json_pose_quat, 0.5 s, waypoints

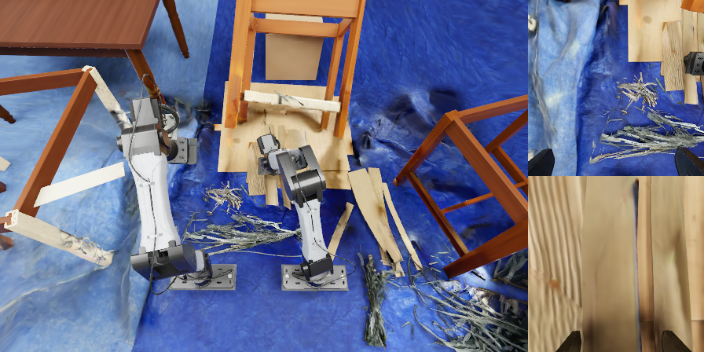R 447 -48 41, 43 -2 -90, 0 -100 2, 63. L 276 228 398, 47 1 -88, 1 -100 0, 92. Camera -180 -21 1079, 49 1 -87, 1 -100 0
{"right": {"position": [0.447, -0.048, 0.041], "rotation": [0.010, 0.976, 0.001, 0.219], "gripper": 0.063}, "left": {"position": [0.276, 0.228, 0.398], "rotation": [0.004, -0.970, -0.006, -0.241], "gripper": 0.092}}

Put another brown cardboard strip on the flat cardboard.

{"right": {"position": [0.449, -0.050, 0.053], "rotation": [0.013, 0.973, -0.006, 0.230]}, "left": {"position": [0.276, 0.228, 0.399], "rotation": [0.003, -0.970, -0.006, -0.242]}}
